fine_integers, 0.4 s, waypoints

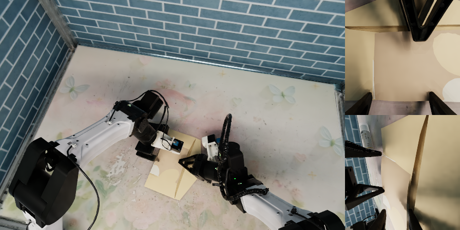R 323 0 23, 17 84 -52, -7 -51 -86, 29. L 359 88 20, -7 -40 -91, -98 19 -1, 80. Camera 159 6 763, 41 8 -91, 19 -98 0
32292,8,2346,-21101,1681,-1371,2866,35891,8824,2004,17718,-21601,3850,7977

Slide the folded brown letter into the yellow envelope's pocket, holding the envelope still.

31898,969,1768,-21134,1873,-947,2962,35363,8857,1007,17683,-21608,3443,8008
